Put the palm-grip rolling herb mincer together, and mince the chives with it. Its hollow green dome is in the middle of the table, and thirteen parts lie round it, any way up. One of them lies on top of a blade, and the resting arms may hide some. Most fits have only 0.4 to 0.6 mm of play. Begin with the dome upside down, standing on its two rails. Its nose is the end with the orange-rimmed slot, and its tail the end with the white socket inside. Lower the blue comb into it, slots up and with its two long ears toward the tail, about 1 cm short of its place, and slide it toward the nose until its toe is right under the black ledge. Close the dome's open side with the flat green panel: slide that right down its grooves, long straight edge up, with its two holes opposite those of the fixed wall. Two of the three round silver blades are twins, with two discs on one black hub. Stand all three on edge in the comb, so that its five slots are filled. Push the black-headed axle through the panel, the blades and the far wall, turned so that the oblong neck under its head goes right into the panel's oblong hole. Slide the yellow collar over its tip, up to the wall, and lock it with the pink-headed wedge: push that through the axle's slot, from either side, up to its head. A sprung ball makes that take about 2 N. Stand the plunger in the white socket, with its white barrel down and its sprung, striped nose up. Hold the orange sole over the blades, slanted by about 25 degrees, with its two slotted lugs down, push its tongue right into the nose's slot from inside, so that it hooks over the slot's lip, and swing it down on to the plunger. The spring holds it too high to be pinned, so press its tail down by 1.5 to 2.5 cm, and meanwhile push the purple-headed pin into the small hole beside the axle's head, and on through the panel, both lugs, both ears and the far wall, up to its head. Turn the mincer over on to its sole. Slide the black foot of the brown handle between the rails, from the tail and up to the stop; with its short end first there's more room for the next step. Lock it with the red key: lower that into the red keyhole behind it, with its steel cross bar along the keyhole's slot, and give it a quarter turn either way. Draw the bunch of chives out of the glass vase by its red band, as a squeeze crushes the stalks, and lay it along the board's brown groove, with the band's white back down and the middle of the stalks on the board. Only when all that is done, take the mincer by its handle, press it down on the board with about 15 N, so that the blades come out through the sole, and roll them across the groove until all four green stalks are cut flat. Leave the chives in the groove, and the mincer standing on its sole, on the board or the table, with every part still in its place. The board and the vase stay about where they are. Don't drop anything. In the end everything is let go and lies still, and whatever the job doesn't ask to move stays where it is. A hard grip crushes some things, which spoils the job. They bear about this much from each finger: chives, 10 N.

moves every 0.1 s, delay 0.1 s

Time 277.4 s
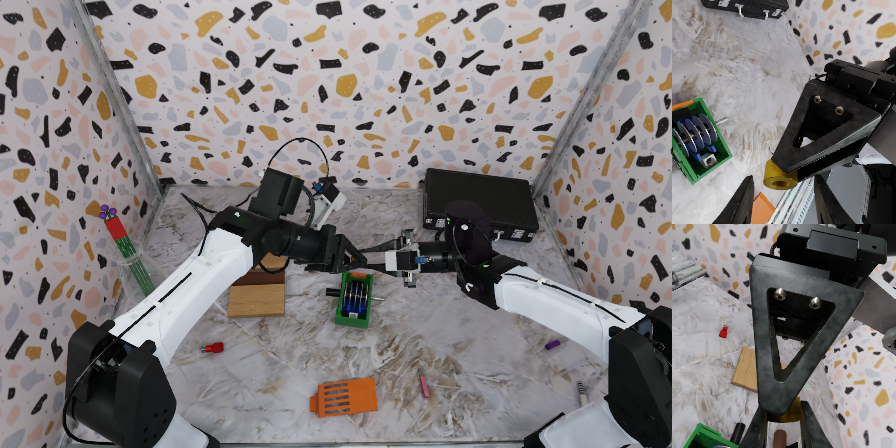C548 R515647359402518508495437577023 L514648358583554515554431453044

R500498497
R500498497
R500498497
R500498497
R500498497
R500498497
R500498498
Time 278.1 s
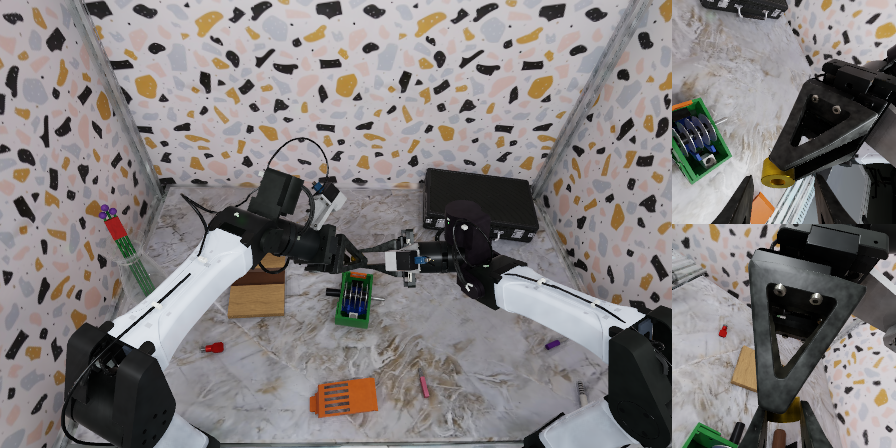C548 R515647359402518508495437577023 L514648358583554515554431453045

R500498498
hold
hold
hold
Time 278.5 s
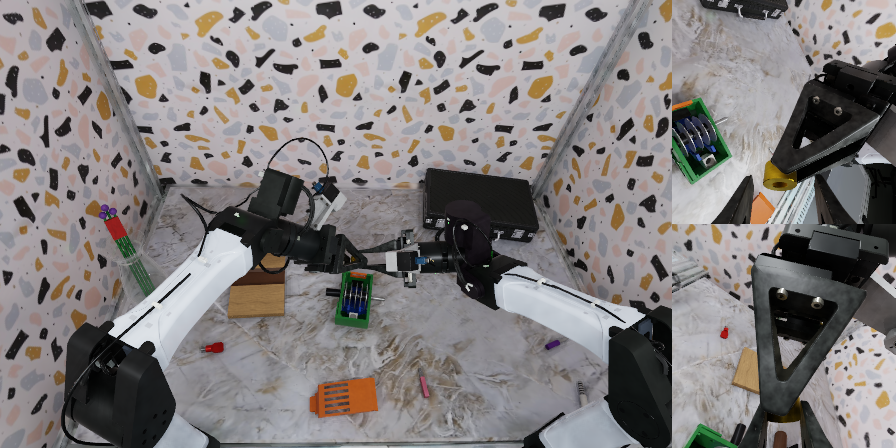C548 R515646358402518507494437577023 L515648358583554515554431453045

R507490501 L489494500500500500494
R514481501499500499490 L478488499500500500494
R521492510493505495490 L468480495
R525505520487509491490 L460471494
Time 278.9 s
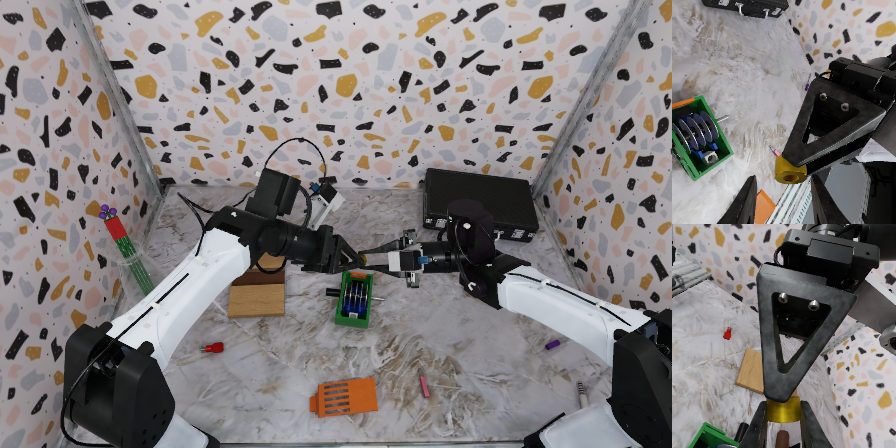C548 R517645358402518506493438578023 L512647358582555515555431453040

R524530524481512488490 L463481499507507501500
R522550524477513485490 L468496503511514503500
R522563524474515483490 L481524511515521505500
R523568524474516481490 L491544520517526506500
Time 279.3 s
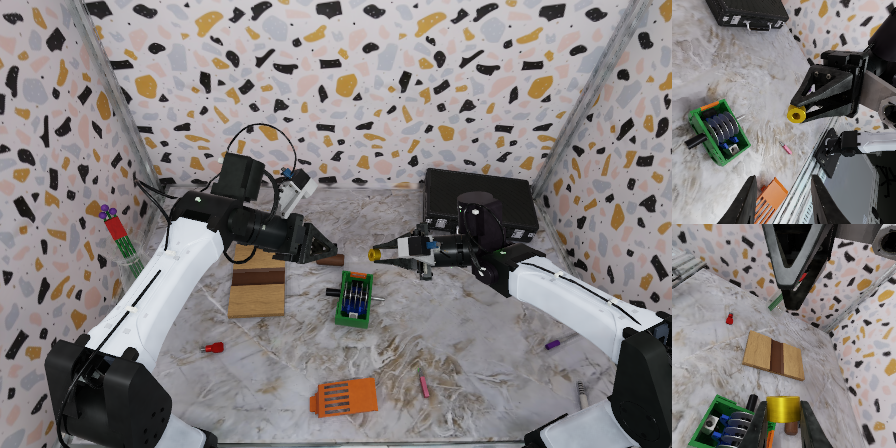C548 R524650363405529512496451587023 L501642360583554517553436444040

R526566521475516481490 L497557523520529505500
R529564517475515481490 L496558524523530503500
R531563513475515481490 L495555523526530500500
R532563509475514480490 L495555521527530498500
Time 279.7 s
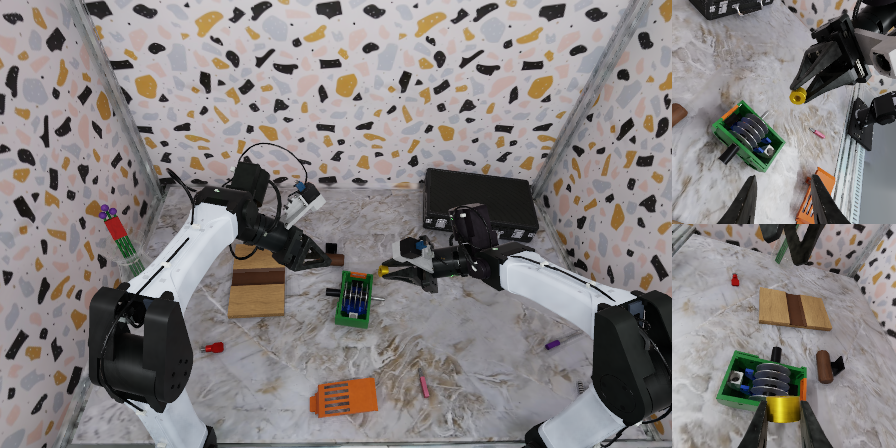C548 R531670368413548515503475597023 L499659367582557505539451422040

R525566505478512482490 L495558519528530497500
R518570503481510484490 L494560517528530495500
R508561502487507489490 L493561513528529494500
R502554500491505493490 L493561509527528492500
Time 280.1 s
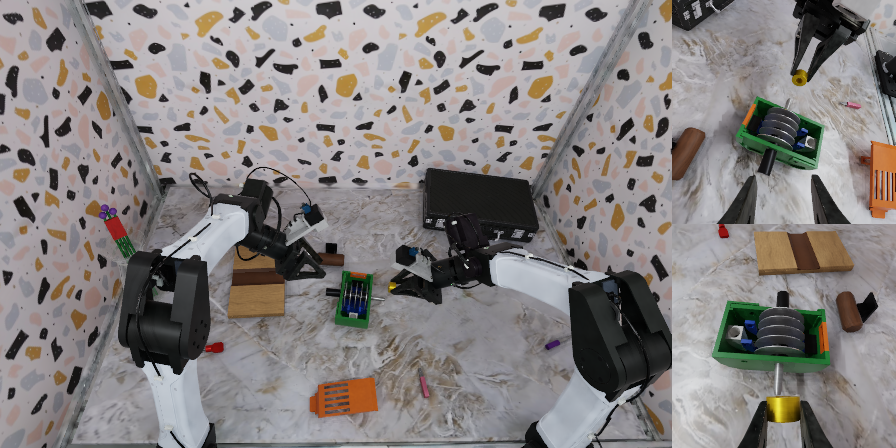C548 R537688369423563512510493599023 L498677374583556496513474404040

R500535501495504496490 L494550505522523492500
R499520503498502497490 L495539501518519492500
R500511503499502498490 L497521499511512494500
R501510502498502498490 L498511497505507495500
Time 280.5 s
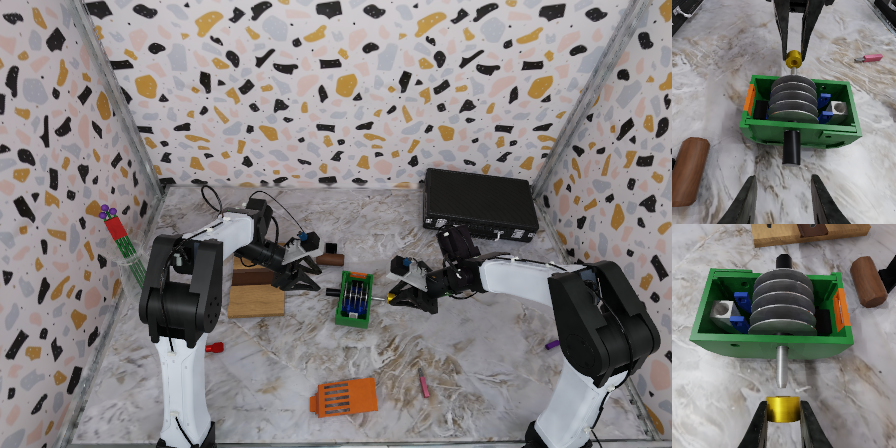C548 R537696369426566511512497599023 L497692376583554490491497400040

R502510501497502498490 L498506496499503496500
R502511500497501497490 L498506495496501496500
R502510499497501498490 L497506495494500497500
R501507499498501498490 L497506495494500497500
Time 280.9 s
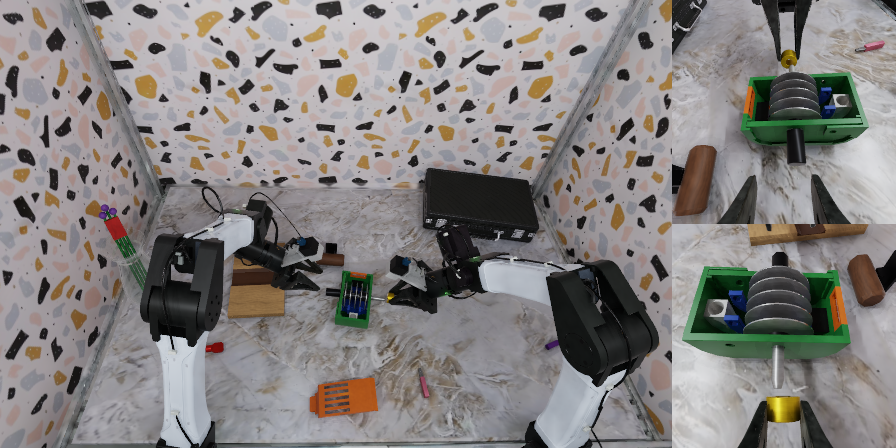C548 R537698369426567512513497599023 L497693377584553491486505401039

R501503500 L497506494493500498500
L498504495495500499500
L500500497497500500500
L501498499
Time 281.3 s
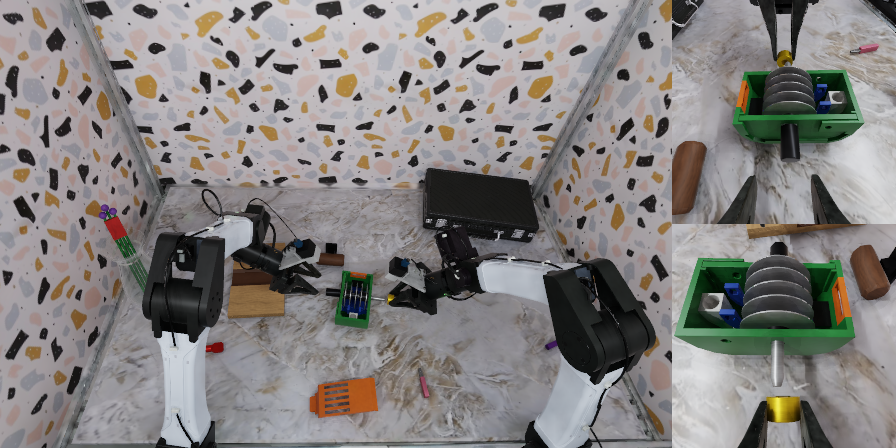C548 R538699369427568512514498599023 L496695376585551488486500401039

L500498500
L500498501
L500498502
L500498502
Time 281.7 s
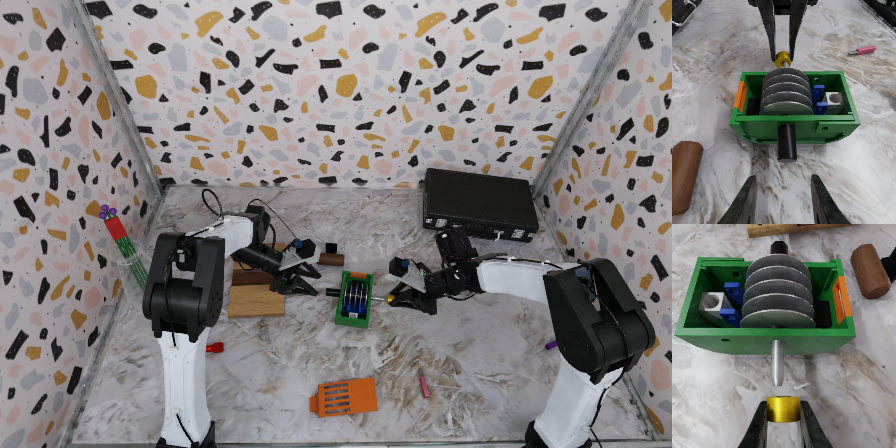C548 R538699369427568511514498599023 L496695375585551487486499401039

L501498502
L501498502
hold
hold
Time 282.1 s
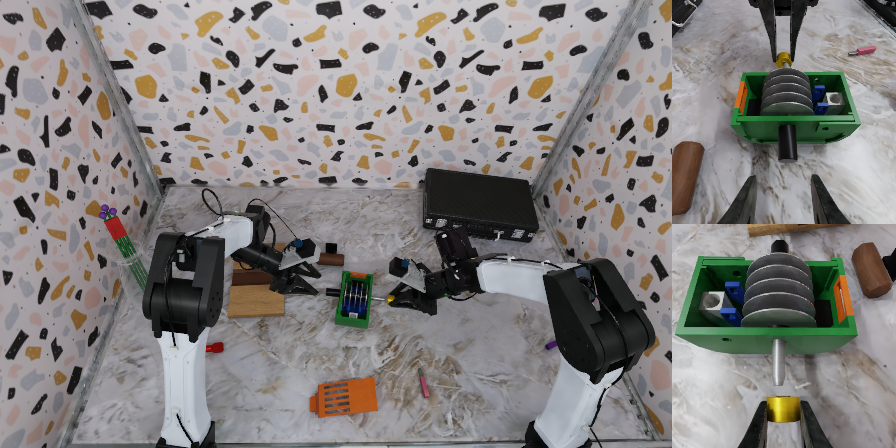C548 R538699369427568511514499599023 L496695375585551487486499401039

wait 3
L504501497500501500500
L508502493500502499500
L513506493
L517509492
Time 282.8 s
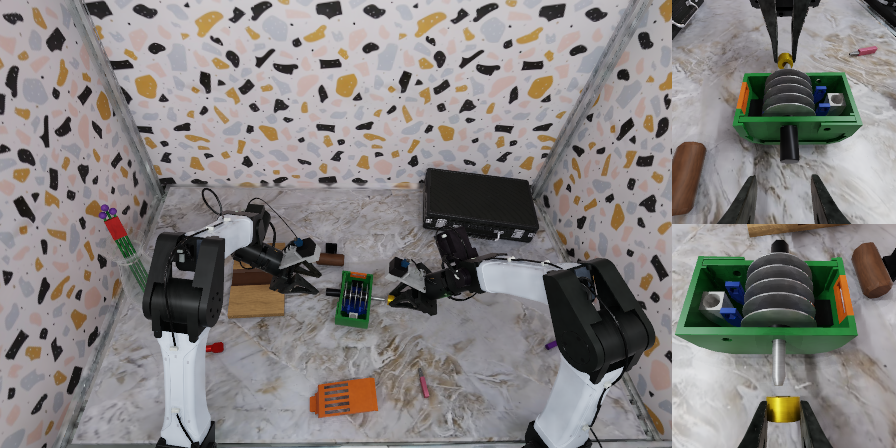C548 R538699369427568511514499599023 L496694376585551488486500401039

L517510492
L515508494
L512507497
L511506497
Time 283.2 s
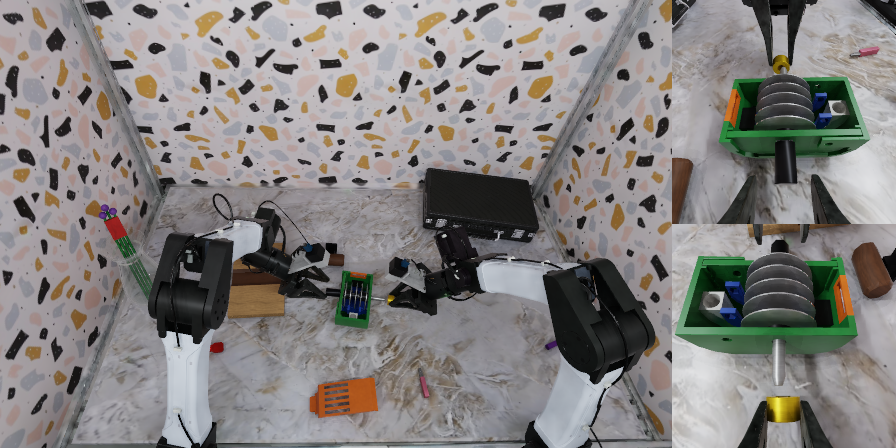C548 R538699369427568511514499599023 L501697374585551486485499401039

L510506496
L508505495
L507506495
L507506495
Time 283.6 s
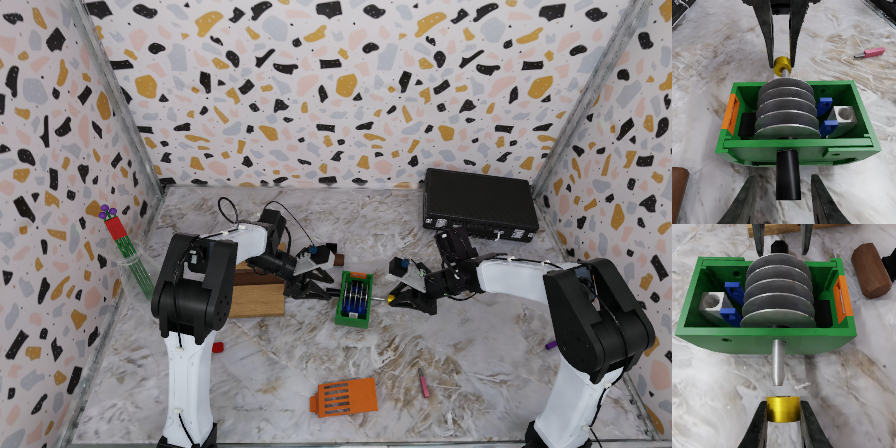C548 R538699369427568511514498599023 L504698374585551487485499401039

L508506495
L506505495
L504504495
L502504495
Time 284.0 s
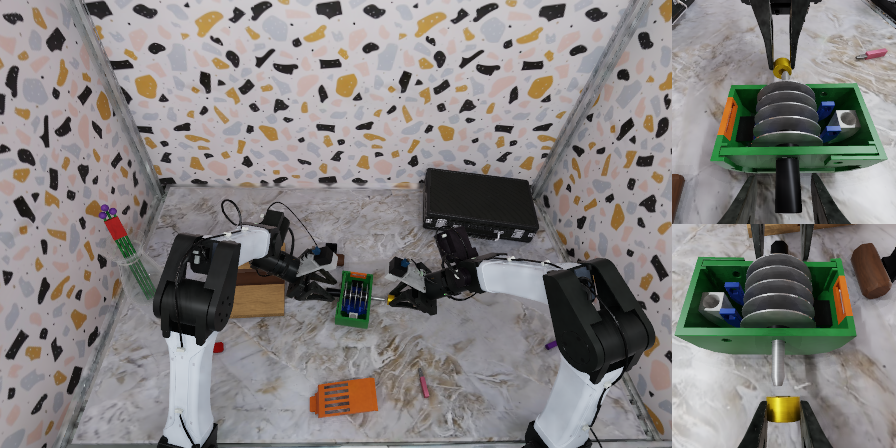C548 R538699369427568511514498599023 L505699374585551487485499401039

L502504495
L502504494
L502503495
L501501497
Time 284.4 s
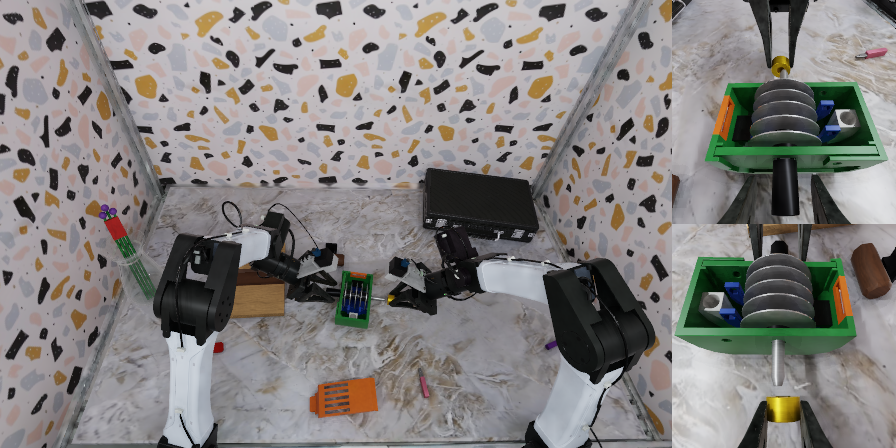C548 R538699369427568511514498599023 L505700373585551487485499401039

hold
hold
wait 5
L500499500499500500495
L500499500499500501495
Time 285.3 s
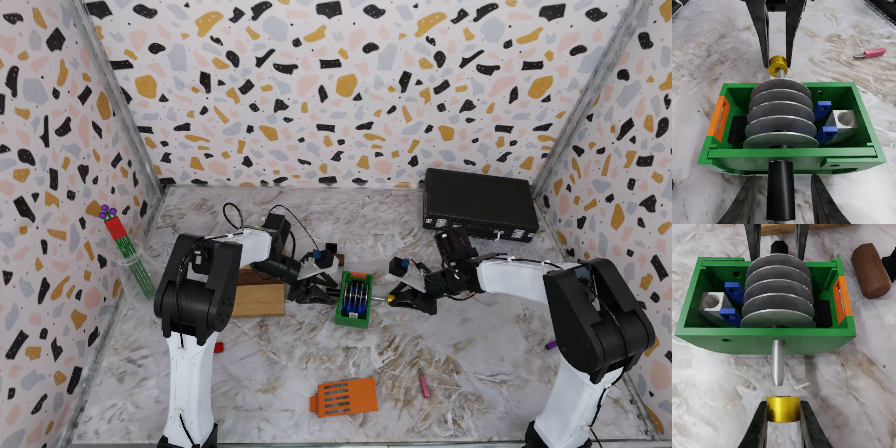C548 R538699369427568511514498599023 L506700373585551486485499401038

L500499501500500501490
L500499501500500500490
L500499501500500500490
L500498501500500500490
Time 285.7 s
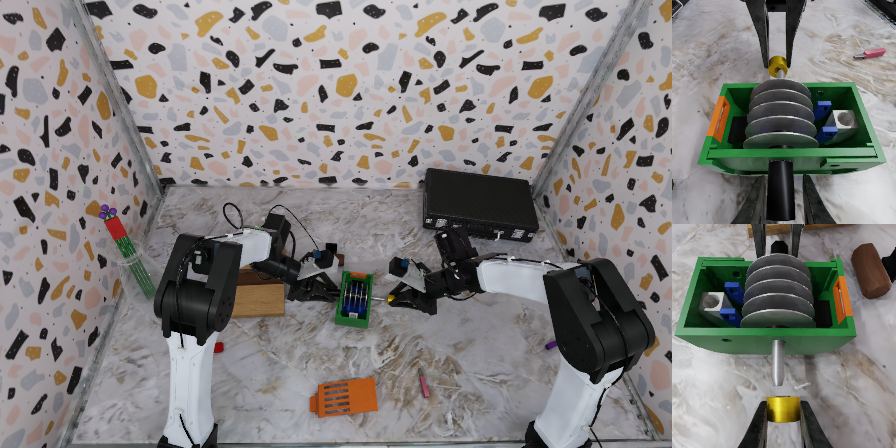C548 R538699369427568511514498599023 L506700373585551486485498401025

L500499501500500500490
L500499501500500500490
L500499501500500500491
L500499501500500500495
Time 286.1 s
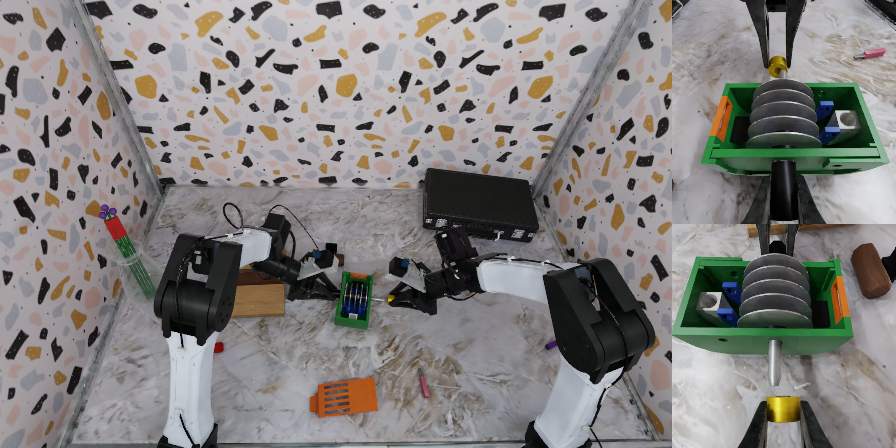C548 R538699369427568511514498599023 L506700373585551486485498401018

L500499501500500500495
L500499501500500500495
L500499502501500500505
hold
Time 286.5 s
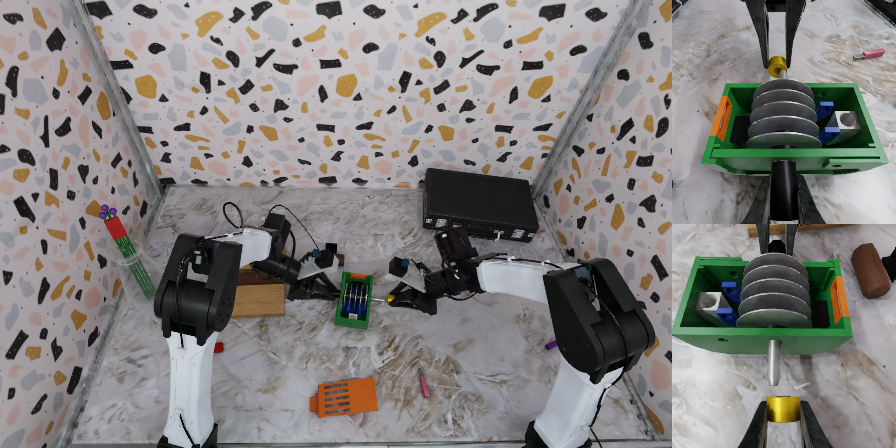C548 R538699369427568511514498599023 L506700372585551486485498401018

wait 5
R499497496
R498495493501502500490
R498495494
R499495494
R500495496
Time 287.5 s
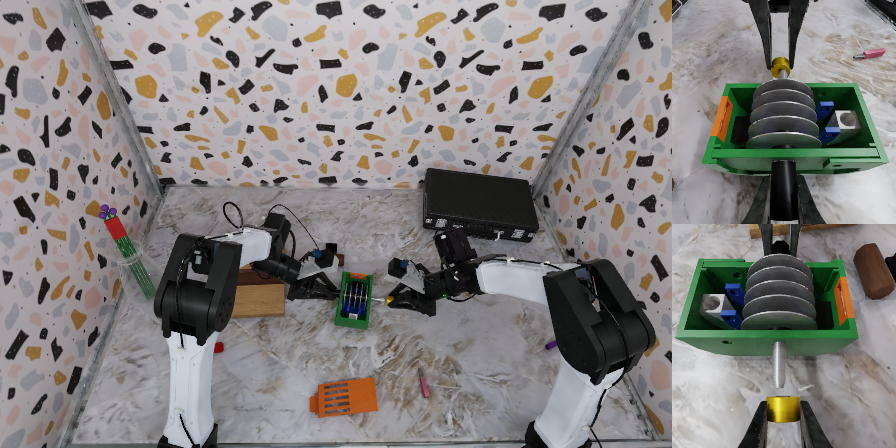C548 R537699368427568511514499599023 L506700373585551486485498401018

R502495497
R502496497
R502496497
R501496498
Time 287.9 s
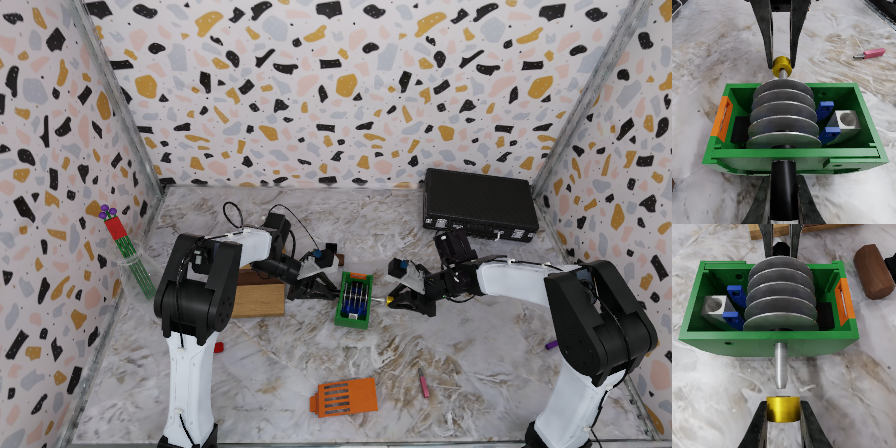C548 R537699368427568512515499599023 L506700373585551486485498401018

R500497500
hold
hold
hold
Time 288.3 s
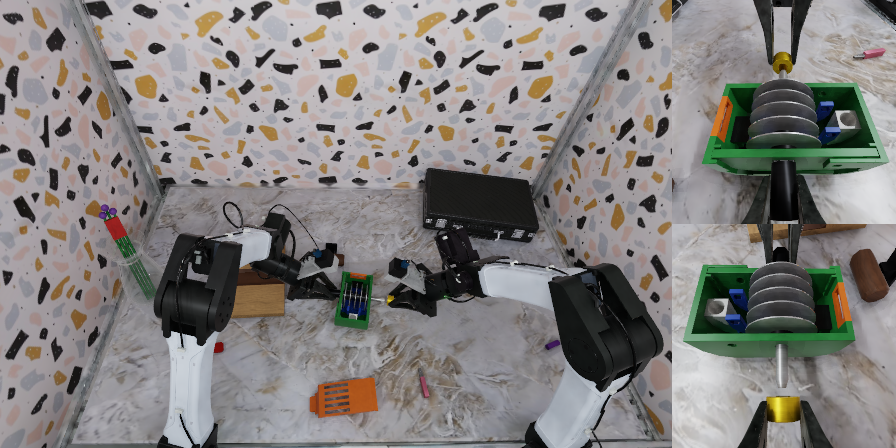C548 R537697368428568513516497599023 L506700373585551486485498401018

hold
R498501499500499501490
R496501500
R494501500500499503490
R493501500500499503490
R492501500500499503490
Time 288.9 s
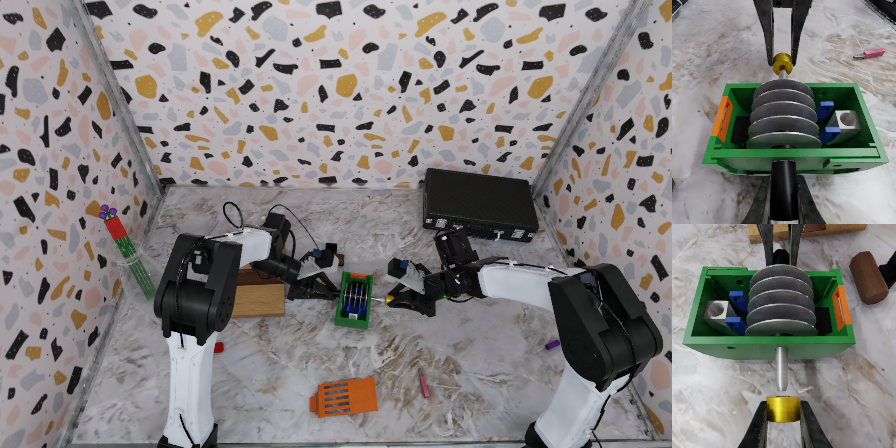C548 R536697368427567514516496599023 L506700373585551486485498401018

R491501500499499503490
R489502500499499503490
R488502501
R489502502
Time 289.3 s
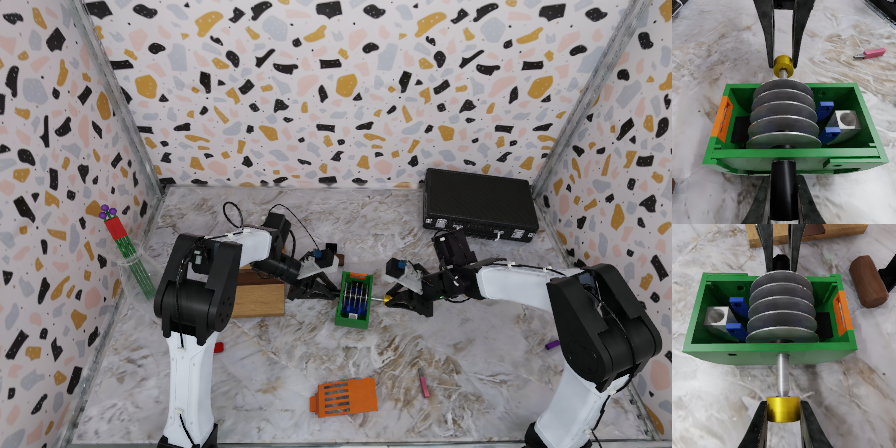C548 R535697368427567515516496599023 L506700373585551486485498401018

R490501502500498503490
R492501501500498503490
R492501501500498503490
R493501501500498503490
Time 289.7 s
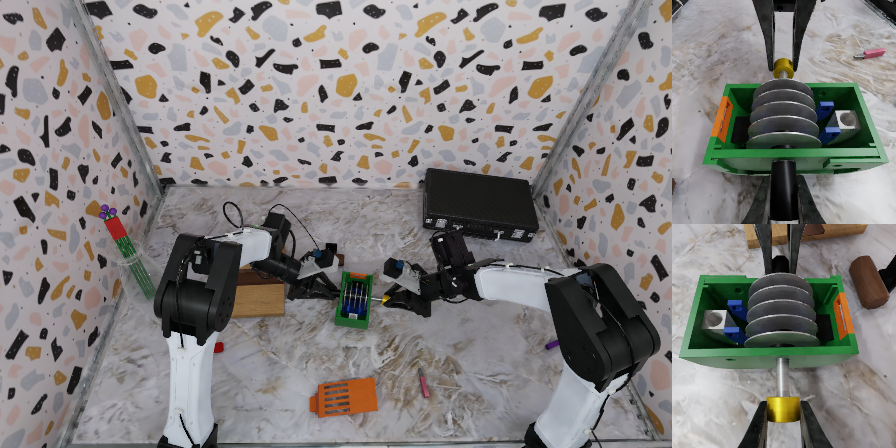C548 R534697368427567515517497598023 L506700373585551486485498401018

R493501501500497503490
R494500501499498502490
R497500500
hold
